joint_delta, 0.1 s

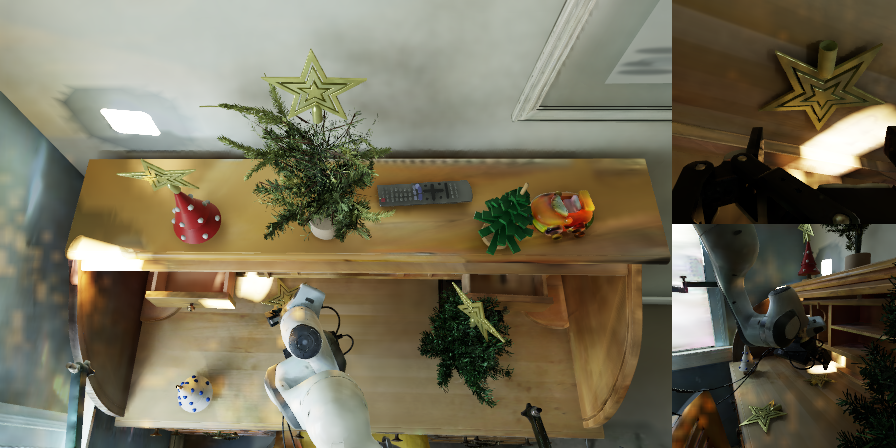R joints 11 35 10 -118 -23 185 9, 637 303 83, 44 28 -85, -53 85 0, 83. Camera 295 53 1413, 40 12 -91, 20 -98 -4

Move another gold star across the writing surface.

R491538515524488504478500
